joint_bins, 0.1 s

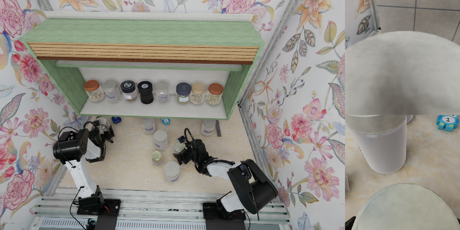R joints 30 84 25 23 -12 -9, 295 -92 65, 57 58 -58, 71 -70 -1, 94. L joints 13 119 33 71 0 -1, 445 414 49, 94 23 -26, 24 -97 0, 94. Camera -116 -58 891, 63 2 -78, 3 -100 0

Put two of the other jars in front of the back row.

129 128 128 129 128 128 255 128 128 128 129 128 128 255
